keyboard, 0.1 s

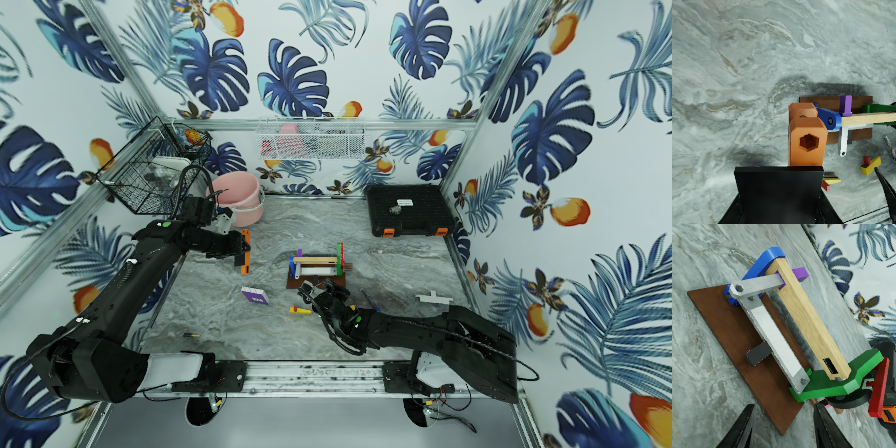R -29 702 300, -30 50 81, 53 -62 58, 42. L -296 596 378, 31 87 38, 94 -33 0, 37. Camera 808, 0 78 63, 100 0 0

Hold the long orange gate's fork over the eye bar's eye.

R> r1 w1 j1 L> d5 r6 w2 i1 l1 x37
